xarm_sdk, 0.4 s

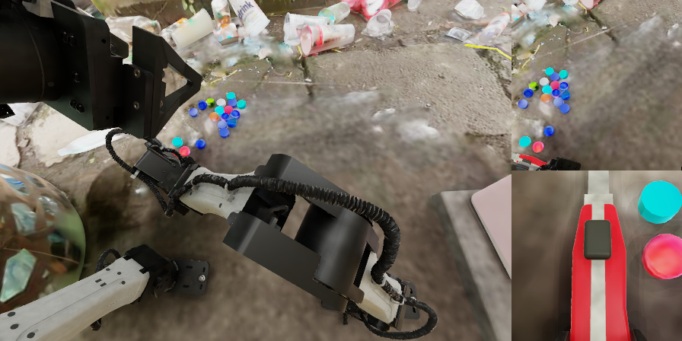R 258 254 20, 48 45 -76, 71 -71 3, 35. L 222 122 413, 68 -33 -66, -44 -90 0, 94. Camera 57 -2 557, 38 7 -92, 9 -100 -4
right.set_servo_cartesian([258.1, 254.3, 20.0, 177.9, -40.9, 46.5])
right.set_gripper_position(318)
left.set_servo_cartesian([221.8, 121.7, 412.7, -179.9, -49.1, -26.0])
left.set_gripper_position(850)

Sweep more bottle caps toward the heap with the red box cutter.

right.set_servo_cartesian([271.4, 258.4, -18.1, 179.7, -40.7, 46.7])
right.set_gripper_position(0)
left.set_servo_cartesian([221.8, 121.7, 412.6, -180.0, -49.0, -26.1])
